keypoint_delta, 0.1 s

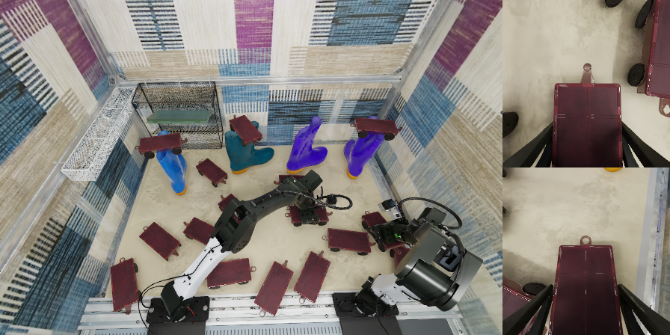R 488 834 373, -16 81 56, 96 0 27, 87. L 240 842 438, 49 87 2, 3 0 -100, 75. Camera 879, -1 78 63, 100 2 0

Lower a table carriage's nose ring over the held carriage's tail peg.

R500502501520500505480500494 L500500500500500511500500490
